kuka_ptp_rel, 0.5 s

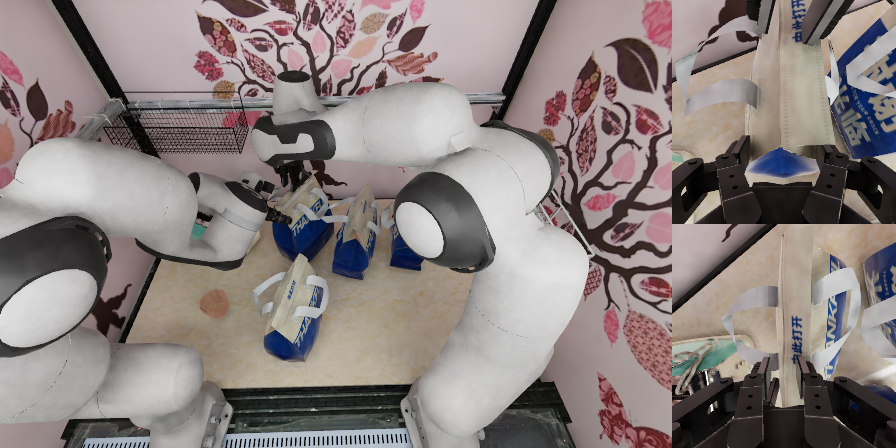R joints 31 12 4 -106 5 127 20, 531 75 292, 9 16 -98, -54 -82 -19, 24. L joints 0 -9 -27 -150 -83 168 35, 472 110 210, 45 -40 -80, -53 -84 12, 57. Camera -133 -54 881, 65 -1 -76, -2 -100 -1

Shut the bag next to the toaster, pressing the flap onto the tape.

R: PTP_REL {A1 -0.39, A2 1.55, A3 0.17, A4 -1.72, A5 -0.08, A6 3.60, A7 -0.59}
R: GRIP(24.4)
L: GRIP(16.5)
